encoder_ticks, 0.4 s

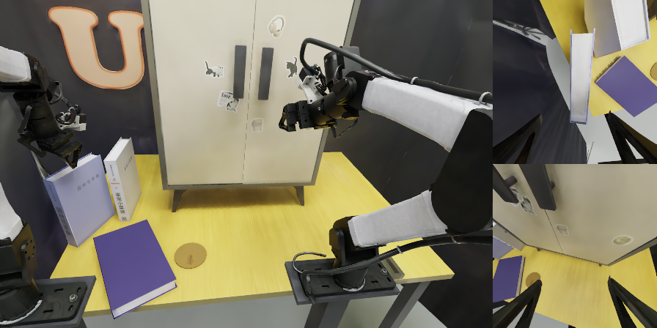R joints 5 54 52 -35 -8 -5, 302 -259 426, 78 21 -59, 26 -97 -1, 91. L joints 10 99 77 -56 0 35, 357 375 292, 20 5 -98, -40 -91 -13, 91. Camera -321 -18 683, 84 -15 -52, -14 -99 7
2106,2664,2638,1652,1962,1986,91,2159,3178,2926,1407,2045,2441,91

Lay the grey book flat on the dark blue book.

2106,2664,2638,1652,1962,1986,92,2187,3221,2951,1412,2152,2470,92
